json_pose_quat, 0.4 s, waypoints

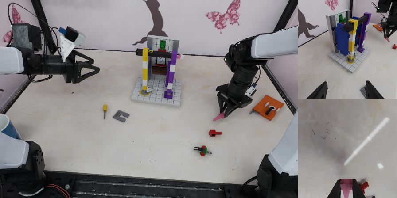R 282 -256 45, -9 10 -99, -83 -56 2, 19. L 316 205 192, 51 -80 -31, -85 -53 0, 58. Camera -193 5 543, 72 2 -69, 5 -100 3
{"right": {"position": [0.282, -0.256, 0.045], "rotation": [0.022, -0.882, 0.467, 0.062], "gripper": 0.019}, "left": {"position": [0.316, 0.205, 0.192], "rotation": [0.284, 0.709, -0.391, 0.514], "gripper": 0.058}}

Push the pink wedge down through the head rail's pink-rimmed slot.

{"right": {"position": [0.361, -0.239, 0.127], "rotation": [0.005, -0.938, 0.292, -0.188], "gripper": 0.000}, "left": {"position": [0.316, 0.204, 0.192], "rotation": [0.287, 0.709, -0.394, 0.510], "gripper": 0.059}}
